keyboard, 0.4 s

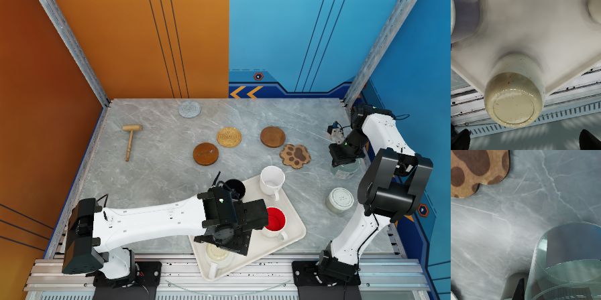R 391 750 432, -9 100 -3, 98 9 19, 6. L -7 697 157, 2 100 1, 97 -2 -26, 92. Camera 847, 0 84 55, 100 0 0

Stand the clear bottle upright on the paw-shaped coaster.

R> a44 w31 x6 L> d26 r2 w16 i3 q3 x39
